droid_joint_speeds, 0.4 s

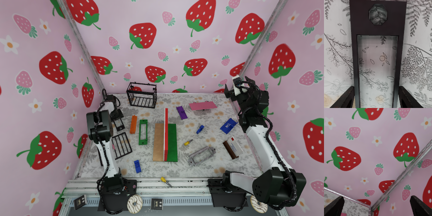R joints -7 69 60 14 -8 -34, 419 -334 423, 100 1 10, -5 -82 57, 92. L joints 11 127 94 -43 -5 -17, 462 411 18, 21 13 -97, 49 -87 -1, 60. Camera -117 65 878, 62 -1 -78, -1 -100 0

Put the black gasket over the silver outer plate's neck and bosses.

[0.00, 0.00, 0.00, 0.00, 0.00, 0.00, 0.00, 0.00, 0.00, 0.02, -0.02, 0.00, 0.00, 0.79]
